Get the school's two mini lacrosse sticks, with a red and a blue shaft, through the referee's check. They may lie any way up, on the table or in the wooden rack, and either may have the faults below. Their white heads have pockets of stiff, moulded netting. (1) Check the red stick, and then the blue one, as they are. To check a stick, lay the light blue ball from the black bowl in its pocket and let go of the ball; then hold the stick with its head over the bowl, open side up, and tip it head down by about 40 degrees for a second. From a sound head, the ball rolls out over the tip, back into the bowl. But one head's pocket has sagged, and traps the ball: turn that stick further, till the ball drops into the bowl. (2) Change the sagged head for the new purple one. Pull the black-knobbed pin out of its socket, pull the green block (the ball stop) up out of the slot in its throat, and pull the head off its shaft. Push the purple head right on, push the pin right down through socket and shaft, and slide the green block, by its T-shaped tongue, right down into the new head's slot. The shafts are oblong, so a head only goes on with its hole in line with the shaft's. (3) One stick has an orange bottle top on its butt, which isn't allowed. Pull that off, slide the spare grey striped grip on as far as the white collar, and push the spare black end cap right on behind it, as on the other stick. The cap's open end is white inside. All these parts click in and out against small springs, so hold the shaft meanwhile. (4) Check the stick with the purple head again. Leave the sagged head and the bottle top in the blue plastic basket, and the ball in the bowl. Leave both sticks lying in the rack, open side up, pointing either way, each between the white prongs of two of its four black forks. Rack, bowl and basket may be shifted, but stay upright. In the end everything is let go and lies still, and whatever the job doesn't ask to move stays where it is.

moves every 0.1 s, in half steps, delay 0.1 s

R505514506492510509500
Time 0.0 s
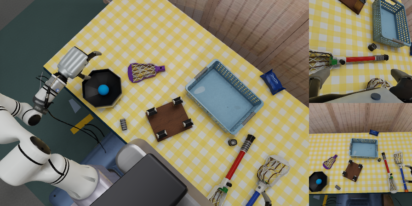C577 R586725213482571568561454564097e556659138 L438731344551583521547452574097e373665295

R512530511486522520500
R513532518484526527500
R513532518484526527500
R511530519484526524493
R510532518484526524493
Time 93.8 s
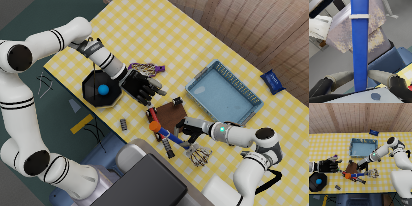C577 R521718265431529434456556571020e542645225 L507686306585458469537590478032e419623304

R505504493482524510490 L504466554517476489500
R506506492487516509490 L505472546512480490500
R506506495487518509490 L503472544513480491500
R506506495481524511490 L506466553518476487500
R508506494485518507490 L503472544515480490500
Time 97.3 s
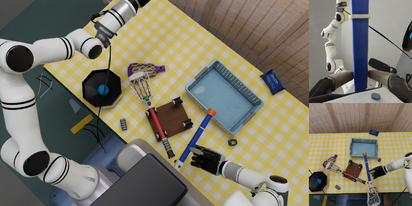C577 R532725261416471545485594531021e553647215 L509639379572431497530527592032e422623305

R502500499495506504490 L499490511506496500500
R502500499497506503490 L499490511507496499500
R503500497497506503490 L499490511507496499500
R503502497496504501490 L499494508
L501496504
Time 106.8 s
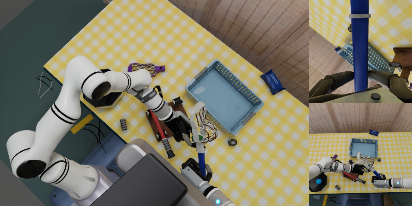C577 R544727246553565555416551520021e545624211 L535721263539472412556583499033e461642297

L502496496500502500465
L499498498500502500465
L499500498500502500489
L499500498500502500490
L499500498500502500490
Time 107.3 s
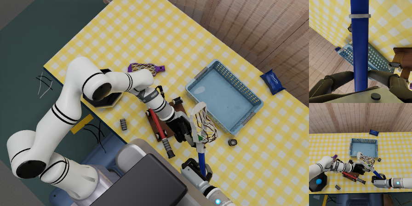C577 R544727246553565555416551521021e545624211 L536721263539472412556583498014e462642296

L499500498500502500490
hold
hold
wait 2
L490506501
L483510501
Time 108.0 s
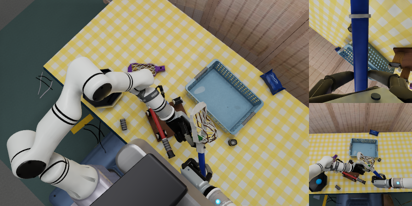C577 R544727246552565555416551520021e545624211 L536721263538472412556583498014e462642297

L477514504
R505498503 L475518508
R507498502 L472522508
R507500502 L471522509
R510500502 L469526510
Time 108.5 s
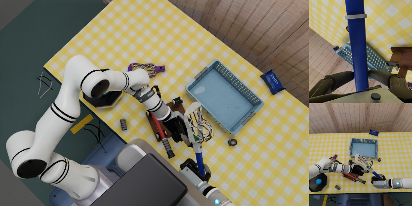C577 R543727246551565556415550519021e545624211 L532722263537471412557582497014e460643299

R511500501 L474524509
R506500500 L485512504
L488508505
L488508505
L488508508
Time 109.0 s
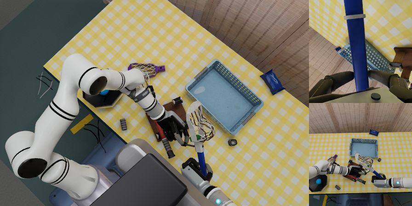C577 R544727246553564555416551521021e545624211 L527726264537472411556583497014e458645301

L488508508
L492506506
L498502507
L501500507
L502500506
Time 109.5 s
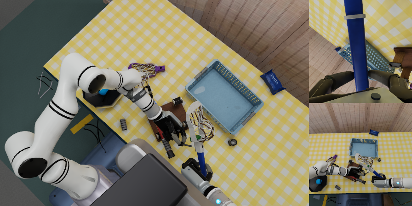C577 R544727246553565555416551521021e545624211 L525728264537472411556583497014e457646302

L502500506
L502500506
L502500506
L501500504
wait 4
L493508504509504492490
L485514507517508486490
L492510509523510483490
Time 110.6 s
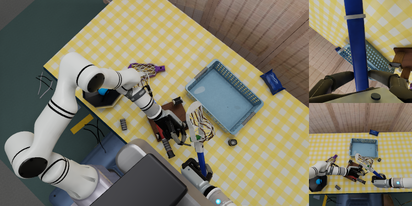C577 R544727246553565555416551521021e545624211 L524729265534475409559580500014e455646303

L502502506526512481490
L510498505526514478490
L508500506526514478490
L508504506527514480490
L510506505529514481490
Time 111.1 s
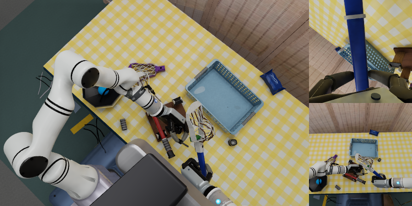C577 R544727246553565555416551521021e545624211 L525730267518494402574566509014e452646305

L510510499530514483490
L513512500530514483490
L513516497528514484490
L513520497530514485490
L512524492528514487490
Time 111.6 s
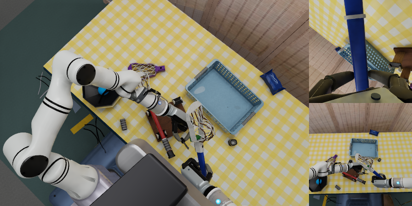C577 R544727246553565555416551521021e545624211 L527733268505520402586549515014e450647307

L513526491528514487490
L513528491528514487490
L515528493528514487490
L516530491529514488490
L518532490528516490490
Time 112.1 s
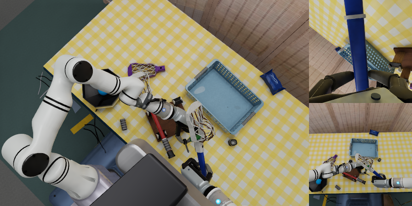C577 R544727246553565555416551521021e545624211 L531740267495548413594533513014e446655309

L518532490525516489490
L519536494530518485490e477580504
L519538494528516487490e480582498
L519540497530518485490
L523538496527516485490
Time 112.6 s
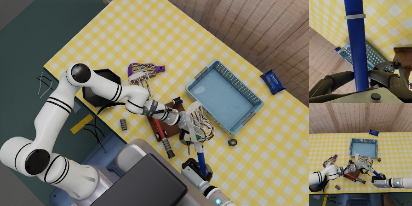C577 R544727246553565555416551521021e545624211 L535749266490571430598519505014e443671310

L523540496528520484490
L524540498528520484490
L524542498528522484490
L523544493528522484490
L522546495528520484490
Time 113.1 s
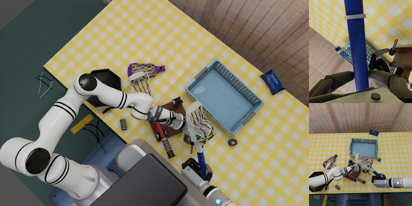C577 R544727246553565555416551521021e545624211 L541760267491588453599505491014e445682305

L513530491515512490490
L506526495506508495490
L503528497506508495490
L501530492507508496490e501524483
L499522490505506496490
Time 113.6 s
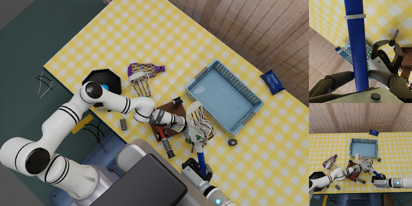C577 R544727246553565555416551521021e545624211 L544768267494593465599500483014e447688301

L500518497507504496490
L500514497
L498514494
L496516495
L496516493
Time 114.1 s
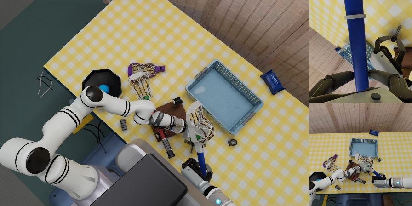C577 R544727246553565555416551521021e545624211 L544772267495594468598499482014e447692298

L496512493
L498506494
L499502496
L499502496
L499502493
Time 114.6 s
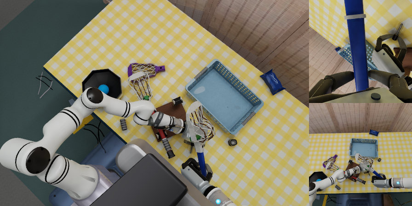C577 R544727246553565555416551521021e545624211 L543774267495594468598499482014e447694297

L499500493
L500500494
hold
L500500500500502500524
L499500498500502500524
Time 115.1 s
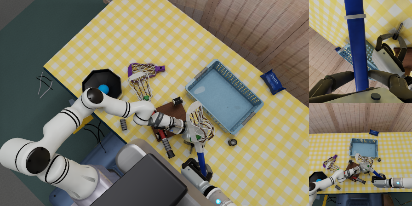C577 R544727246553565555416551521021e545624211 L543774266494594467598499481014e447694297

L501498502500500500516
L500498503500500500505
L500500503
hold
hold
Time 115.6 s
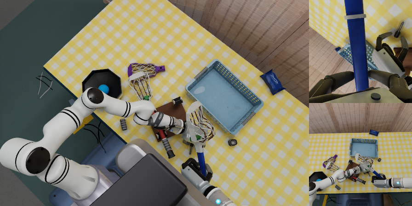C577 R544727246553565555416551521021e545624211 L543774266494594468598499480028e447693298

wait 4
R489506509500506506490 L498470494497498500500
R479514518496510511490 L492442488493496501500
R482512513496506508490 L496454495496496501500
R485510513498504507490 L488468495485490504500
R482514516498508510490 L479466484472482508500
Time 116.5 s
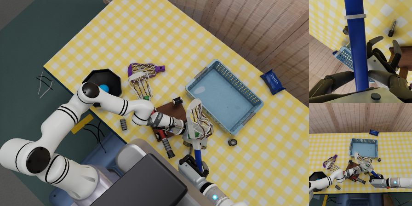C577 R541729248551569552414546524021e545626213 L542766264494593463598499482028e444691301

R488510513500506506490 L476464481468480509500
R497504503 L476470484468480509500
L477472488468480509500
L479472491469478510500
L480472496469478510500
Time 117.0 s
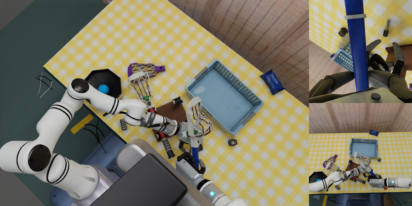C577 R539730250550571550414543526021e545627214 L537757258496578438600504498028e435692304

L482470497469478510500
L484470506471476509500
L486468512471476509500
L488470513472476510500e467504502
L489468515472476510500
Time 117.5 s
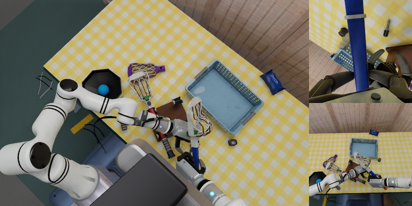C577 R539730250551571550414544526021e545627214 L533749258505558419598514516028e426695304

L488470520475476511500
L488470523473474512500
L488470526475474511500
L488470526475474511500
L489470525473474512500
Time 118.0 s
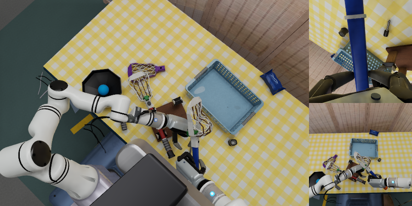C577 R539730250551570550414544526021e545627214 L530741263519538410590529532028e419697303

L489470525473474512500e479496503
L487474524475474511500e479494503
L484476527478474511500
L482478528476474512500
L484478527476474512500
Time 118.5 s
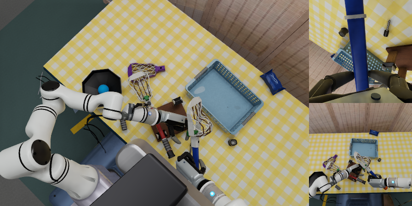C577 R539730250551570550414544526021e545627214 L528734269538518409577547542028e414697302

L482480526478474514500
L481480524478476514500
L483480523476476512500
L487480522476476512500
L490488513487484509500e498486510
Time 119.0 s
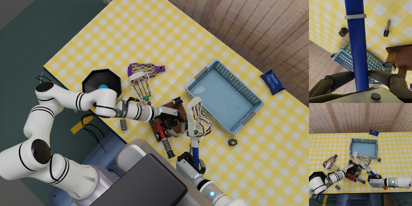C577 R539730250551570550414544526021e545627214 L524728274557504418561565545028e411697302

L501490504495494504500e508486512
L509492498500498503500
L514490498
L513492500498498501500
L513490500
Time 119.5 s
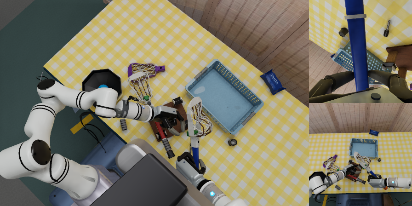C577 R539730250551570550414544526021e545627214 L525725275562502421556570545028e413695304

L512492498497496503500
L509492498
L504496499
hold
hold
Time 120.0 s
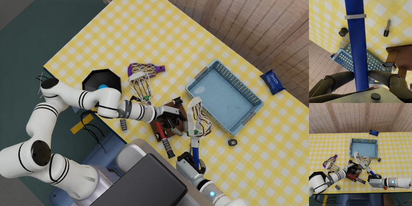C577 R539730250551570550414544526021e545627214 L527724274563501422554571545028e416695304

hold
L508496501499500496500
L514492498498500494500
L517490499498500494500
L514492498498500494500
L509494498
